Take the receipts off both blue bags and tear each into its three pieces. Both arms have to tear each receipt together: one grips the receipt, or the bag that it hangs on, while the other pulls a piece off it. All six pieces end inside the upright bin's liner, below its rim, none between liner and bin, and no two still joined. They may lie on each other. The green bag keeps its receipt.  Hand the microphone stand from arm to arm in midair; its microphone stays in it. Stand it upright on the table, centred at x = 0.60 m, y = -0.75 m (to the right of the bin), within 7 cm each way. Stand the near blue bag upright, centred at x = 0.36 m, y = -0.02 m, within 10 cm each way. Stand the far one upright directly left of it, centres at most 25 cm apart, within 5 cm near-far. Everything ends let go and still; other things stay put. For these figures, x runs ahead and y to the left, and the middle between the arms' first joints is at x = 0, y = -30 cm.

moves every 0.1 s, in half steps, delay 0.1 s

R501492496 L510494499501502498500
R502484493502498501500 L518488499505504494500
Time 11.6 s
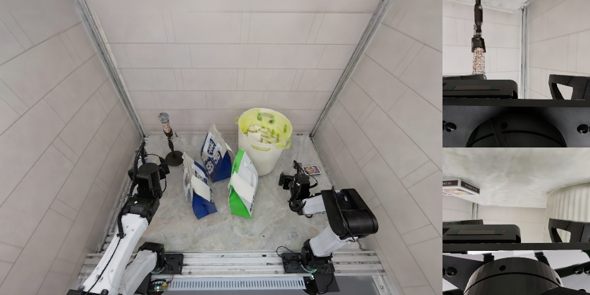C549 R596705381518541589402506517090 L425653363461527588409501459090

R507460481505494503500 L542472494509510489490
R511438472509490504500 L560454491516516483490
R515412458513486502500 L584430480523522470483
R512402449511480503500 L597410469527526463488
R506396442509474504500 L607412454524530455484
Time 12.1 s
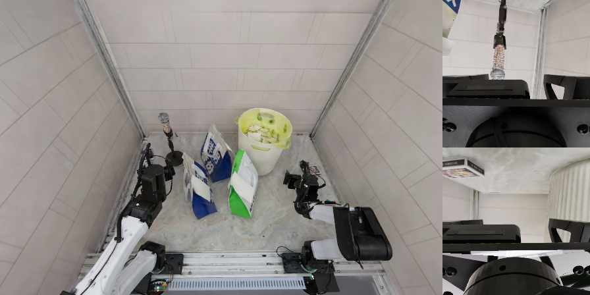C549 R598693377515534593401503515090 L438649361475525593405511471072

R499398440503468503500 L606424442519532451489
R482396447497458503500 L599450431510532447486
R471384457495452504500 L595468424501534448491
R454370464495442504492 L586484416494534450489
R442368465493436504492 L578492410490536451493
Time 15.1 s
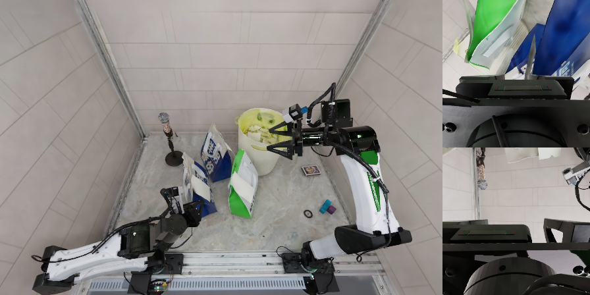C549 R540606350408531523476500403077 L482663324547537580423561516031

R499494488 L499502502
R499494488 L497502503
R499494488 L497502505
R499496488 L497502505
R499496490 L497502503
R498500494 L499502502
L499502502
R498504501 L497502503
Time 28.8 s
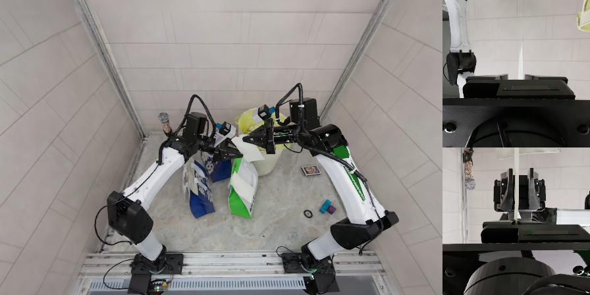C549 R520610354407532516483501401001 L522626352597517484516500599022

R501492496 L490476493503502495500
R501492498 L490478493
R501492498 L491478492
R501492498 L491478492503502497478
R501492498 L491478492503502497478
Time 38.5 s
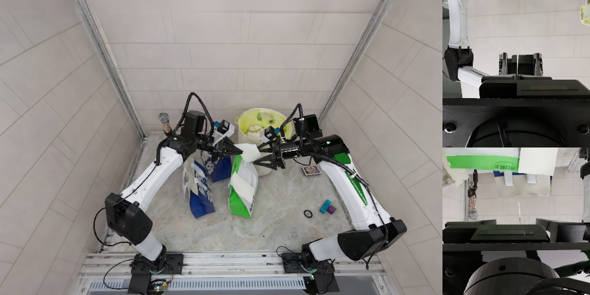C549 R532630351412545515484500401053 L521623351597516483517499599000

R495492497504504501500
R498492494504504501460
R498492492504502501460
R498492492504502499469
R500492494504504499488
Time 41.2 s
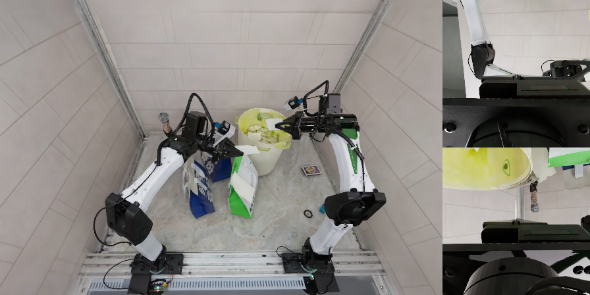C549 R558624389420541544452500412000 L521623349597515479521502598000

R525500555497516497500 L497500518506492500500
R517502537497512497500 L497500518506492500500
R512506519495508497500 L496500516504494501500
R507506508496504499500 L499502511504494501500
R506506505496504499500 L500500506
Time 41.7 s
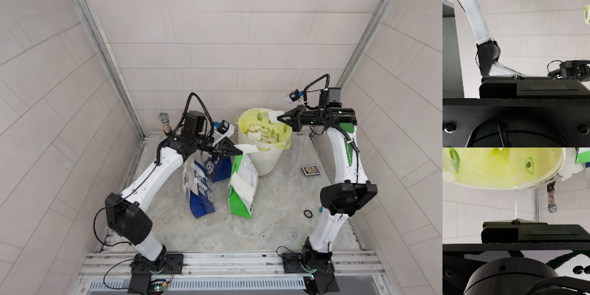C549 R562624398424542550446501416000 L521623350597515482519500598000

R506506505 L501500504
R506506505
R504506505
R504506505
R504506505
R504504505
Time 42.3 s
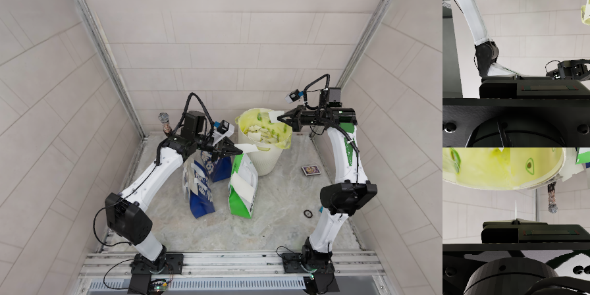C549 R562624398424542550445501416000 L521623351597515483517499598000

R504504505
R504504505
R504506505
R504506505
R500516513493506498500
R496528522491512496500
R486558546483522491500
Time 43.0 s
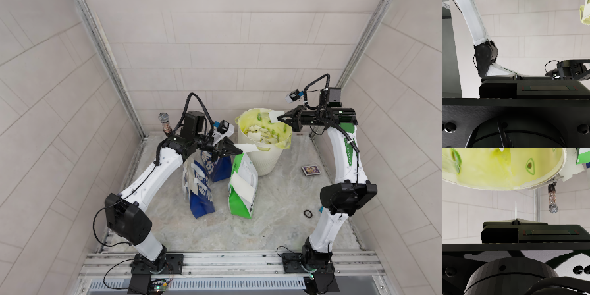C549 R562624398425543550444500417000 L521623351597515484517499599000

R477586565477532484500
R467610580470542477500
R471630592467552474500
R482640589467562472500
R495642581469568472500
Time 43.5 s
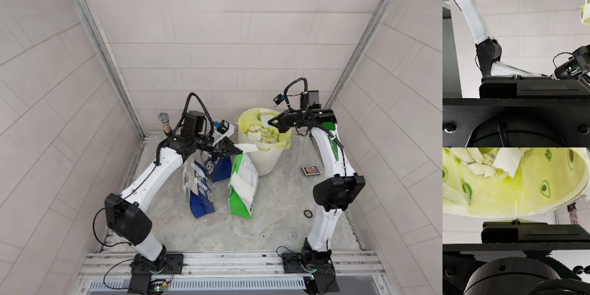C549 R556640408440559555430495429000 L521623351597515484517499599000

R504632563474570474500
R508620556478568475500
R512592542486558481500
R513566538492546486500
R512538526497530490536
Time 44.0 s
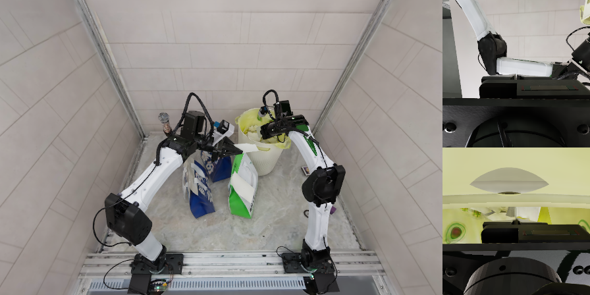C549 R554664416470576557410497457000 L521623351597515484517499599000

R510518520500520494536
R502506514503512497523
R497500511504506499500
R495500510504504499500
R493502510
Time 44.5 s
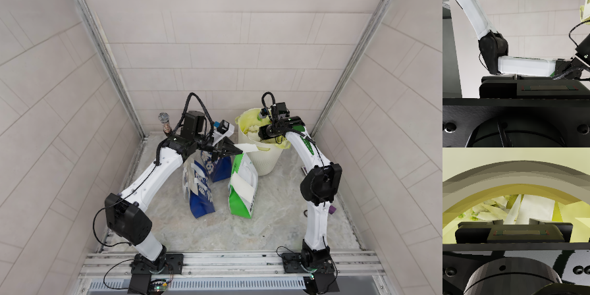C549 R556667418478578558406499466036 L521623351597515484517499599000

R492492507506498500500
R491482505509492502500
R491454498515478508500
R491428490520464513500
R491396476526450517500
R492368467533442521500
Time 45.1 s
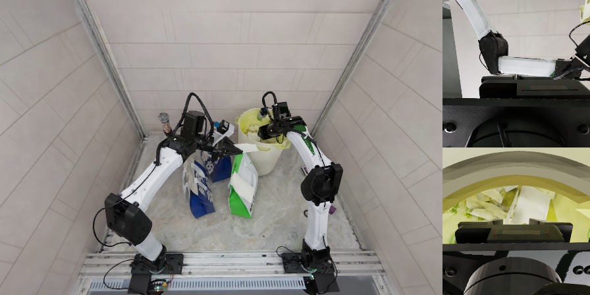C549 R555665418470576557410496457036 L521623351597515484517499599000

R483352451538434524500
R473348435541428526500
R462358413539426526500
R460370399536428525500
R453382376531434522509
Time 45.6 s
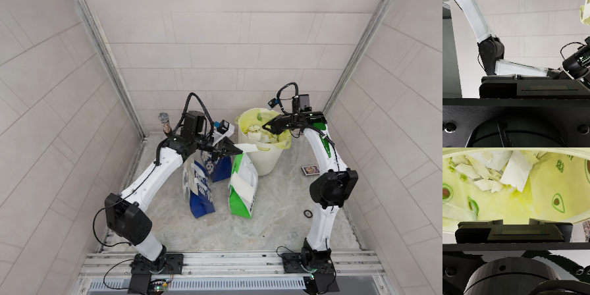C549 R555645411440559554430494428036 L521623351597515484517499599000

R451392360527440521509
R446404339520446519513
R446416328515452516509
R444424325513456515514
R442430323510458514510
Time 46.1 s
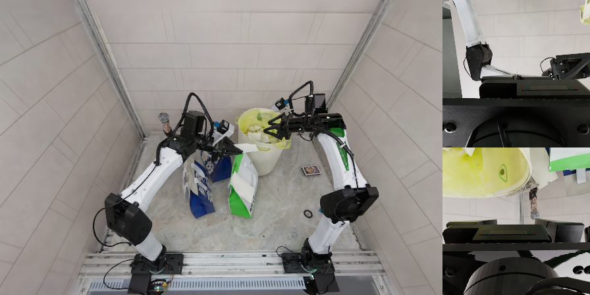C549 R548628387420545539455499410054 L521623351597515484517499599000

R441436328510460514513
R445442335508462514508
R445460364505468511509
R445472391503474510505
R444494435500482506496
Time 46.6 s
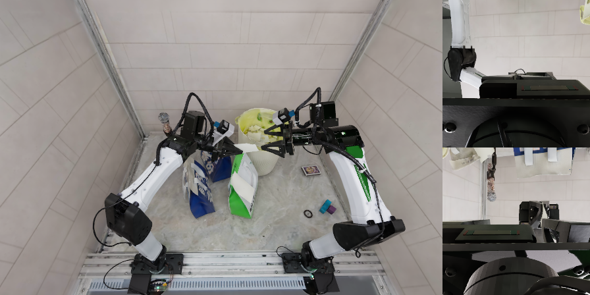C549 R538616357410537524476504403072 L521623351597515484517499599000

R443506471497490505494
R448508494499496504485
R454508507501502502488
R467502510502504501488
R476498509502504501494
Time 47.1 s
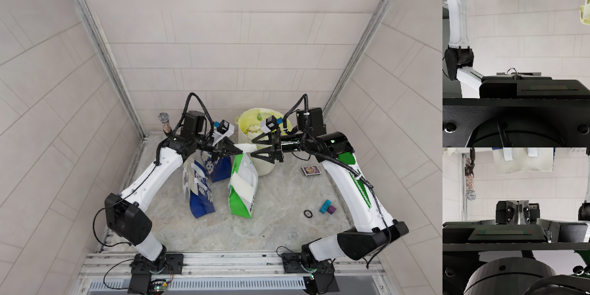C549 R527618351408535516484502401056 L521623351597515484517499599000

R485498506
R491502505
R493504504500502500460
R494504502500502500460
R494502500500502500468
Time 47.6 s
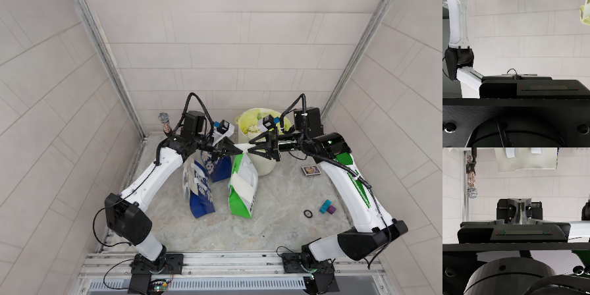C549 R525617352408535517483503402023 L521623351597515484517499599000

R496502501502502499488
R499502504 L501500496
R499502504 L501500496
L501500496
L501500496
R499500504 L501498496498504499530
L501500496498504499530
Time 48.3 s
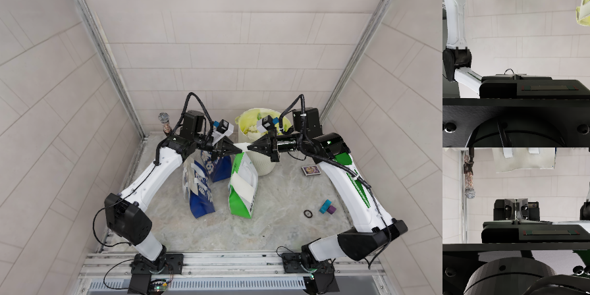C549 R525618351408535516483502401000 L520623352598516485515499599005

L501500496498502501520
hold
hold
hold
R507496496 L494500502498498501500
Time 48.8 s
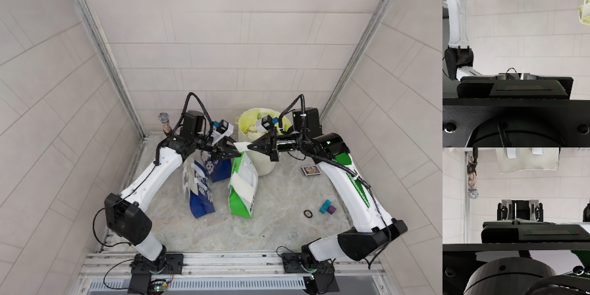C549 R525618352408535518482503402000 L520623351597515484517499599029

R513492494 L488498503500494500500
R533484490 L467496510500484500500
R550478487 L450492515499476498500
R569466492 L418488532501464498509
R577460498502498501500 L396484545503456495509
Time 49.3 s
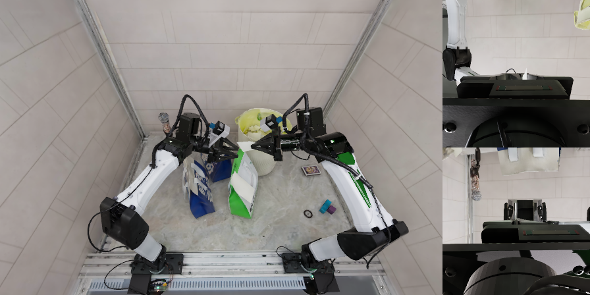C549 R530617353409536520479502402000 L515624352598515489511500599031

R573478520498500501500 L377490565502452493512
R569504544492504500500 L366498577502450491507
R565534581487514500500 L361504587499450490510
R564544606487522500500 L358506585499454488507
R560546620489528499500 L359504581502456487511
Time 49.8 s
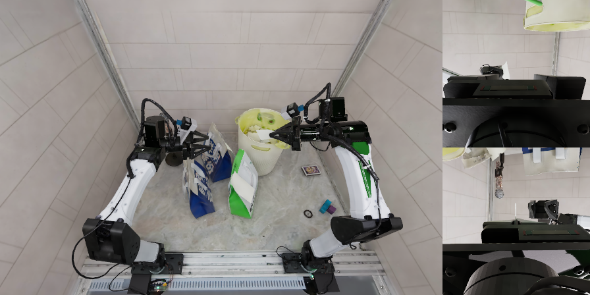C549 R546614364412536530469503405000 L488624365597512522478501597049

R560542634493532498500 L358502577504458486507
R560532633496532495500 L359508575507460488511
R558524627498532494500 L359514575509462489508
R549514604498524494500 L359532579507462490513
R539510584499520496500 L358548583507462488509
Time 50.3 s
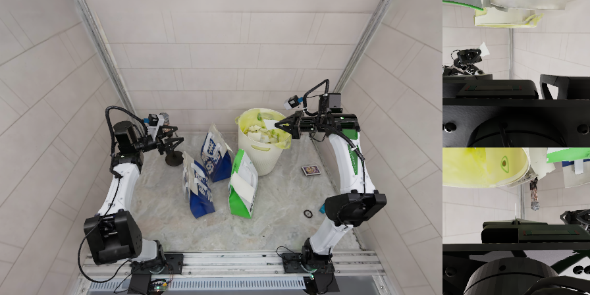C549 R557623388420541544451499413000 L459627380586504550450501586067

R528504559499514496500 L357552581507462490513
R521506537497510497500 L357550580512462490509
R515504523498506499500 L370556576514462492511
R512506511 L382564572514462492506
R509510508494502500500 L407586567514466492505
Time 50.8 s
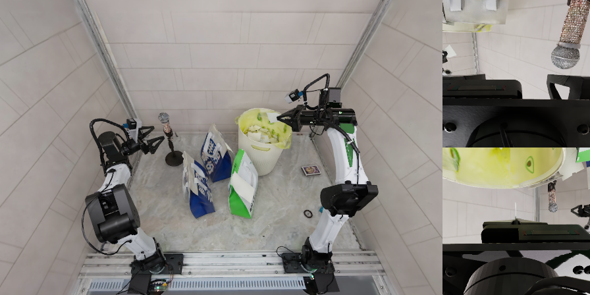C549 R561623397424542551445501417000 L432641394573498568432504573086

R506510507494502500500 L425598564514468492500
R506510507 L451610560517472493500
R506512505 L467614558517474495500
R506510505 L484594559517478495500
R506510505 L501574560516482497500
